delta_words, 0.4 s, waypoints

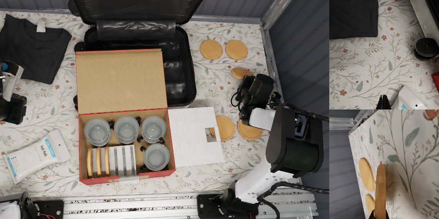R 415 838 459, 22 53 82, -12 85 -51, 7. L -311 704 278, 13 83 55, 98 -1 -22, 0. Camera 886, 11 93 36, 99 -12 0

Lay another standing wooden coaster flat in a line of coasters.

R right 2 up 2 away 18 tipaway 5 ccw 1 close 7 L right 0 tipaway 0
